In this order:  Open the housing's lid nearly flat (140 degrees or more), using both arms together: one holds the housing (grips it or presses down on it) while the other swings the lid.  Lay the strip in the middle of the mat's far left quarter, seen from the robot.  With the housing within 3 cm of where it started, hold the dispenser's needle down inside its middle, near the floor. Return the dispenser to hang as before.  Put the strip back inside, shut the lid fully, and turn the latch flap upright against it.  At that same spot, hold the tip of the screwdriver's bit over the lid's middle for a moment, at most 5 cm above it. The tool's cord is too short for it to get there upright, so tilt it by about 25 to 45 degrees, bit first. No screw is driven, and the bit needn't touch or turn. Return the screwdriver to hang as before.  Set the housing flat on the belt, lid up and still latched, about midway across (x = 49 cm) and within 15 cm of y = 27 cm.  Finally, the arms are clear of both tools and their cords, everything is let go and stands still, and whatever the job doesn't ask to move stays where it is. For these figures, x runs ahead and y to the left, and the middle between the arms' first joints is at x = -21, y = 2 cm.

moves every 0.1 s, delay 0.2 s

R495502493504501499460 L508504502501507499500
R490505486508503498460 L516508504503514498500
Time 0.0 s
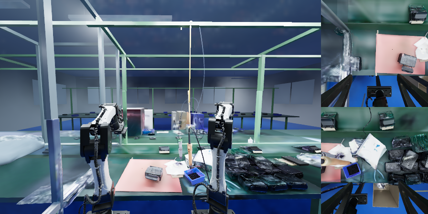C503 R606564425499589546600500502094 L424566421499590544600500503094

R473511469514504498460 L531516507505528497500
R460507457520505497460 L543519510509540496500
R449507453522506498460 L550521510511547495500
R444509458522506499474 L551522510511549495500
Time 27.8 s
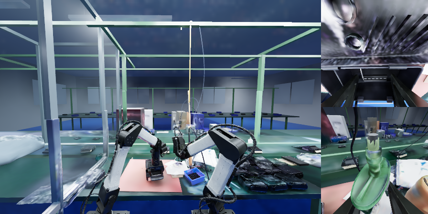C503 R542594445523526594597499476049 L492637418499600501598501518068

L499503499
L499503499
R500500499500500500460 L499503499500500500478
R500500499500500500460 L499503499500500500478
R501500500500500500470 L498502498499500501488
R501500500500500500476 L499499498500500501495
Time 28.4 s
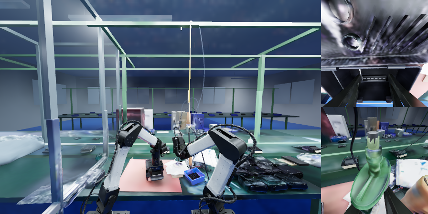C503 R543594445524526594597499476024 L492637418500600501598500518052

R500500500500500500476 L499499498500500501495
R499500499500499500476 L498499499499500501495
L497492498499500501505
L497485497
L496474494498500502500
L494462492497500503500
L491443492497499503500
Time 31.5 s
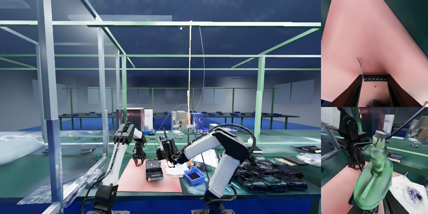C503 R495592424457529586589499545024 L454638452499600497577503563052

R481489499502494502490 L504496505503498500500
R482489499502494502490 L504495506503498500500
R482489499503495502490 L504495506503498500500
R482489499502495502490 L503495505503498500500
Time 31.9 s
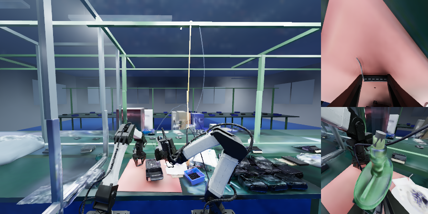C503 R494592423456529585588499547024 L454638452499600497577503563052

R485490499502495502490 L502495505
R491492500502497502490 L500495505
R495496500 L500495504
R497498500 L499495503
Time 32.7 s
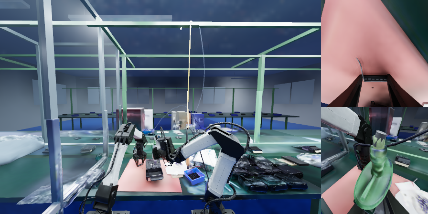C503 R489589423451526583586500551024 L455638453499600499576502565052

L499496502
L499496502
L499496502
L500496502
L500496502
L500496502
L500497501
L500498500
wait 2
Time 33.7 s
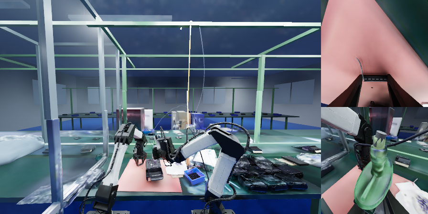C503 R489589423451526583586500551024 L455638454499600499576501565052

hold
hold
L500499500500500500515
L500500499499500500515
L500500499499500500510
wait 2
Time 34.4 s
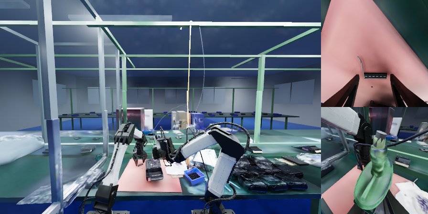C503 R489589423451526583586500551024 L455637454499600500576501565066

hold
R500505500 L499492496
R500510501500500501490 L499483494497500500500
R500518501501500502490 L498473492497500500500
R501526500502500503490 L498466490496500500500
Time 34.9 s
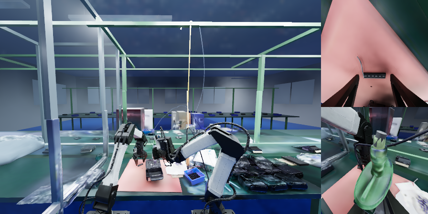C503 R489589423451525583586500551024 L455636455499600500576501565066

R503536499 L498472492497500500500
R505540498 L499482494498500500500
R506535497499500499490 L499494493497500500500
R507531497499500498490 L498500491496500501500
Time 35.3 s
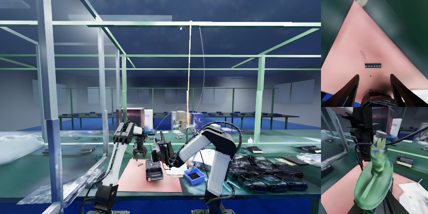C503 R487597424450523584586501551024 L456626456499600503576499565066

R507526497 L498500492496500500500
R507525496498500497490 L499501493497500500500
R508523496498500496490 L499500494497500500500
R508520496497500496490 L499501495
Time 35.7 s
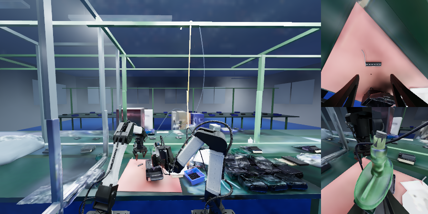C503 R487602424450522584586502551024 L456626455499600502576499565066

R509519496497500496490 L499501495
R509519495497500495490 L499501497
R509518495497500495490 L499501498
R509518495497500495490
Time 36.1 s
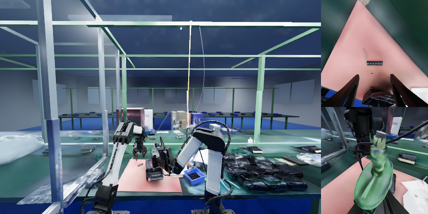C503 R487603424450522584586502551024 L455626454499600500576501565066

R509519495497500495490
R508516496498500496490
R505510498498500497490
R502505499
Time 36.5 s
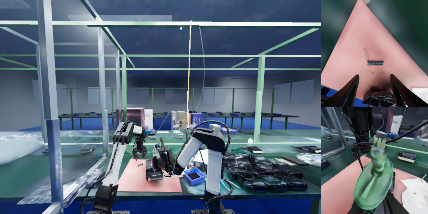C503 R489606423451525583586500551024 L455626454499600500576501565066

R500502500
R500502500
R500502500
R500502500
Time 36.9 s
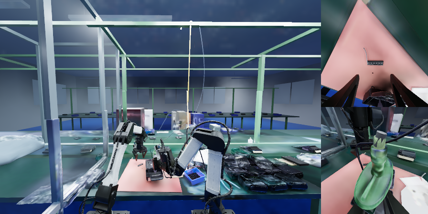C503 R489607423451526583586500551024 L455626454499600500576501565066

R500502500
R500502500
hold
hold
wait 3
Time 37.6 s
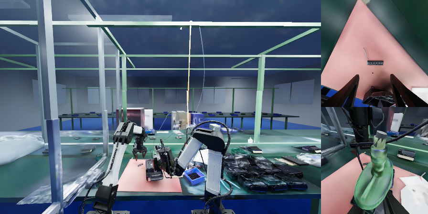C503 R489607423451526583586499551024 L455626454499600500576501565066

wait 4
R500493500500500499490
R501487500499500498490
R503472500498500496490
R506459500498501496490
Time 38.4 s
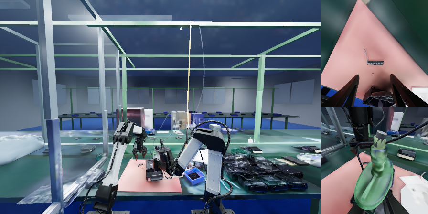C503 R489608423452528583586498551024 L455626454499600500576501565066

R512447504500504499490
R519446508502507502490
R541461516503517503490
R561473523504526504490
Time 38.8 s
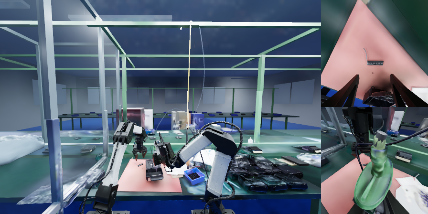C503 R490596423453531583586497551024 L455626454499600500576501565066

R575482528504531504490
R581486528505534504490
R584491526504534503490
R583492525505535503490
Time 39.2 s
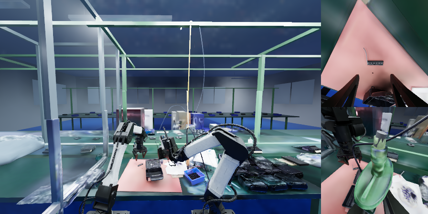C503 R506593430471531591595496532024 L455626454499600500576501565066

R576492523506533504490 L502506501500502500500
R569491521507531505490 L503512502501504500500
R558491518507527505490 L502519503501504500500
R550492517507525505490 L501526504501503500500
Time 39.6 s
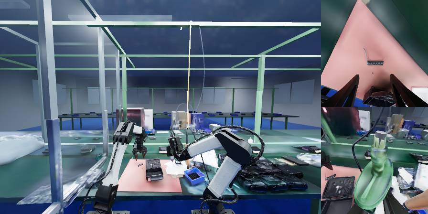C503 R527594438498531595600495504024 L455626454499600500577501564066

R541494514507522504490 L501530501
R536495513507520504490 L500531499
R527491509507516504490 L500527497
R521489507508513504490 L500521497498500500500
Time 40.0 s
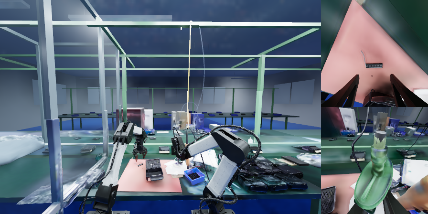C503 R537597443514532594599495487024 L455630455499600502578500562066

R515486505508510504490 L500517498
R514484504508509504490 L500515498
R513483503508508504490 L500515498
R513483503508508504490 L500515498
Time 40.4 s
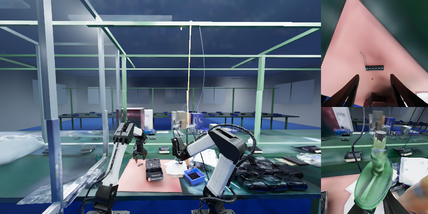C503 R539598444517532593599495484024 L455631454499600501578500562066

R513483503508508504490 L500514497
R513483503508508504490 L500509497
R512484503508507503490 L500503499
R508486502506505503490
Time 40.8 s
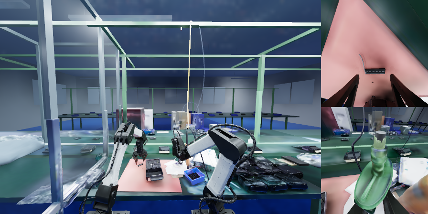C503 R540597444519531593598496481024 L455635454499600499578501562066

R504490501505503502490
R502494500503502501490
R501496499
R500498499
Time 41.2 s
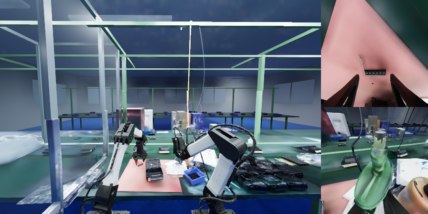C503 R542594445523526594597499476024 L455635454499600500578501562066

hold
hold
R498501499
R498502499
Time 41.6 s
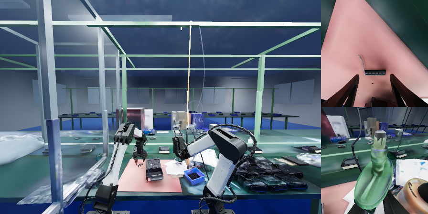C503 R543594445524525594597500475024 L455635454499600500578501562066

R499502499
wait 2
R499502499
R500502500
R500502500
R500502500
R499502499
R500502500
R500502500499499500514 L500501499
R500502500499499500514 L500503499
R499502499499499500513 L500506500
R499502499 L500508500
R499503499 L500509502
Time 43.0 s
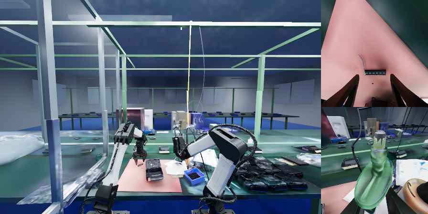C503 R543593445524525594597500475037 L455635454499600499578501562066

R499503500 L500510502
R499503500 L501510503
R499503500 L501510503
R499502500 L500509503
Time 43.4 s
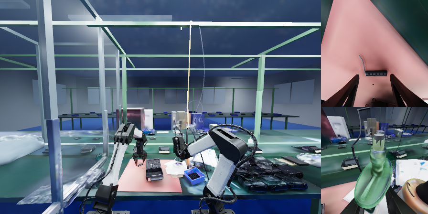C503 R543593445524525594597500475037 L455637453499600499578502562066

R498502500 L500508502
L500508501
L500508502
L500507502
